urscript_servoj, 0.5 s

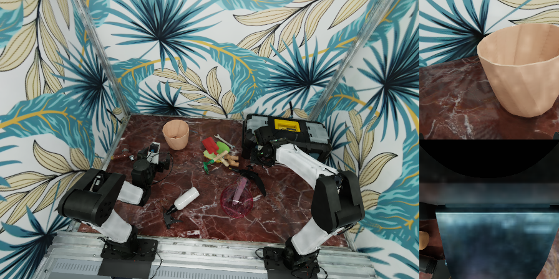R joints 19 97 71 -42 10 22, 378 -207 101, 39 -4 -92, -9 -100 0, 47. L joints -8 91 15 67 -7 11, 381 269 118, 98 -3 -17, -6 -98 -20, 95. Camera -101 20 817, 64 1 -77, 6 -100 3
servoj([0.3289, 1.6861, 1.2371, -0.7276, 0.1775, 0.3859]) # right
rq_move(130) # right
servoj([-0.1408, 1.5942, 0.2639, 1.1740, -0.1150, 0.1860]) # left
rq_move(0) # left

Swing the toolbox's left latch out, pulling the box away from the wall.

servoj([0.3338, 1.6784, 1.2339, -0.7414, 0.1744, 0.3905]) # right
rq_move(236) # right
